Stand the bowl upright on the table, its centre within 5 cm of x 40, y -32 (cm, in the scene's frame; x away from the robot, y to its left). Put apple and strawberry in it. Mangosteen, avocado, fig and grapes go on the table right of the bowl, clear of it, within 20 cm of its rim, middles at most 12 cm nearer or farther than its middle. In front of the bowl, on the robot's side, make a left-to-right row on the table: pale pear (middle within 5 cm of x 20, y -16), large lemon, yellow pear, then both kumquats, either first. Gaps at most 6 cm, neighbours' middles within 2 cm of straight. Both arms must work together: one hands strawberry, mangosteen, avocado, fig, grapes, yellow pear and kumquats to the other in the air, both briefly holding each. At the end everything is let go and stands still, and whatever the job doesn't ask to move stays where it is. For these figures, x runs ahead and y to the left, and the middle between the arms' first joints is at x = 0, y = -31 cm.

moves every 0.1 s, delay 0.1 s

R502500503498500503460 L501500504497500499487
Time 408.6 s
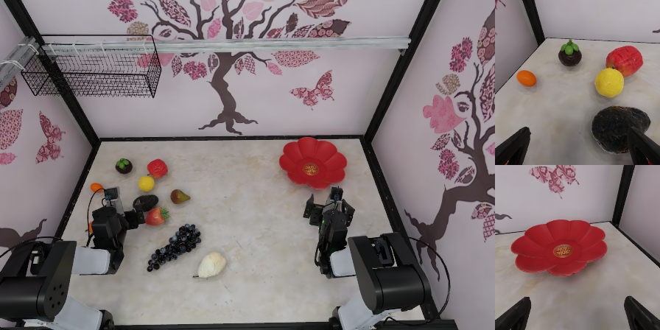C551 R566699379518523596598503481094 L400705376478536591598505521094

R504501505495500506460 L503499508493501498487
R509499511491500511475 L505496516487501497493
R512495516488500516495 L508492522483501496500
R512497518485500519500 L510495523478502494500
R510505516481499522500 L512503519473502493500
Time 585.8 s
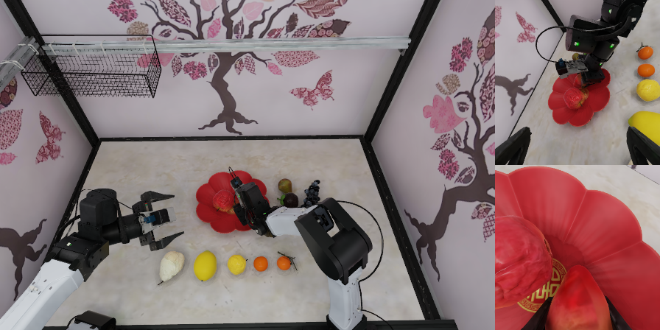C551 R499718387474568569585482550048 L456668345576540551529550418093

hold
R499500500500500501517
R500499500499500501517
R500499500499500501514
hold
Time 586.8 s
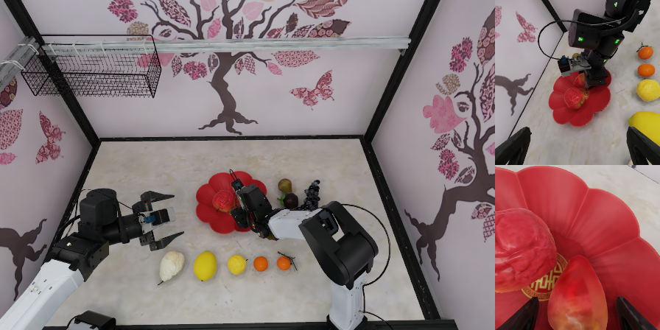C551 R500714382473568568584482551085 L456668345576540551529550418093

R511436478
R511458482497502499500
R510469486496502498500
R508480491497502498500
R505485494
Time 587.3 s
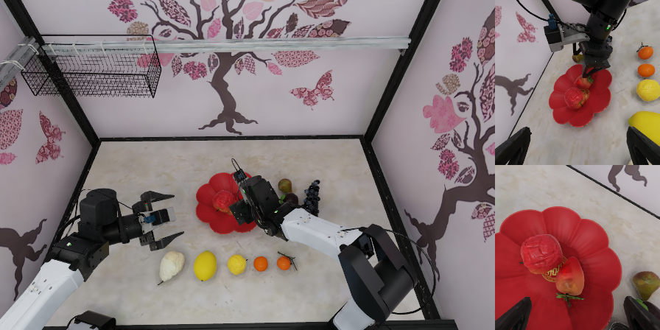C551 R502695376472566569584482551093 L456668345576540551529550418093

R503487497
R502485499
R501483500501501502500
R501483501502501503500
R500484501502501503500
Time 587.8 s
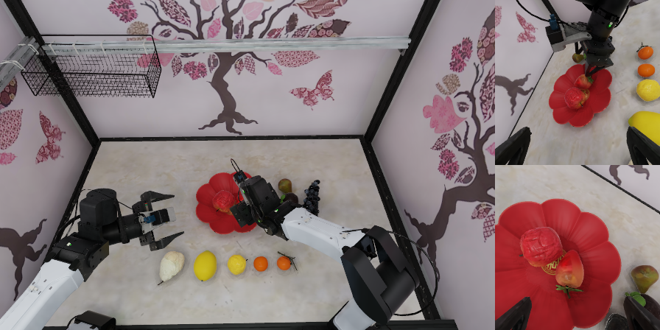C551 R503694375474568568584482551093 L456668345576540551529550418093

R500488501502501502500
R500495501
hold
R501502500
hold
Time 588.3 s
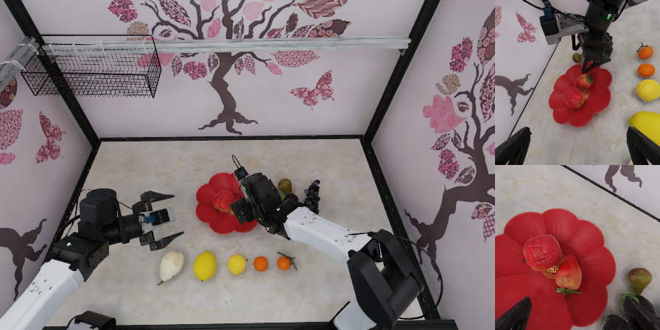C551 R503691375473567569585483550093 L456668345576540551529550418093

hold
hold
hold
hold
hold
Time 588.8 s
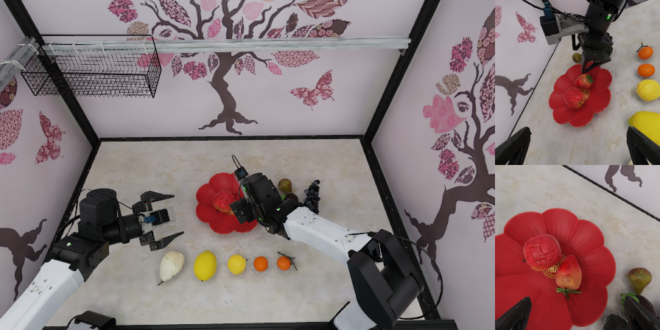C551 R503691375473567569585483550093 L456668345576540551529550418093

hold
hold
hold
hold
hold
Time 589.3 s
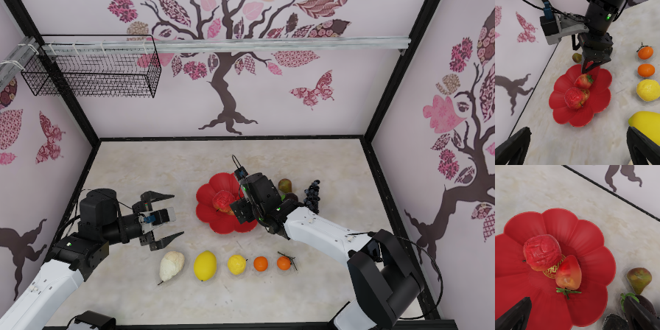C551 R503691375473567569585483550093 L456668345576540551529550418093

hold
hold
hold
hold
hold
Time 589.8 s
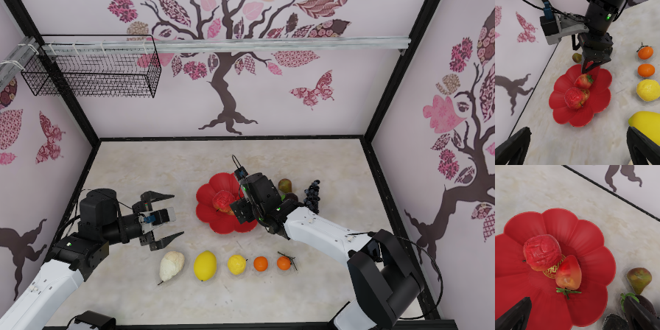C551 R503691375473567569585483550093 L456668345576540551529550418093

done
